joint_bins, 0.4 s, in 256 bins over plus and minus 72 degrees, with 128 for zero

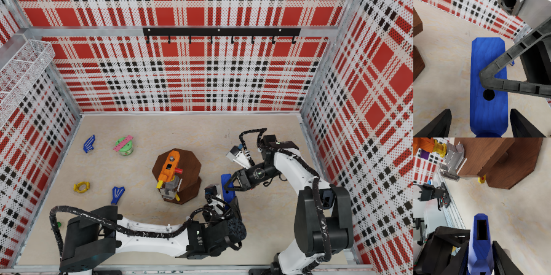R joints 5 92 66 -66 -55 -31, 256 -145 156, -9 81 -58, 52 -46 -72, 27. L joints -80 112 69 3 -55 -63, 215 -136 135, 88 -30 -37, -12 -89 45, 64. Camera -124 -61 876, 64 -1 -77, -1 -100 1

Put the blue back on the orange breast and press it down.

128 128 128 128 128 128 0 130 130 129 129 129 129 180
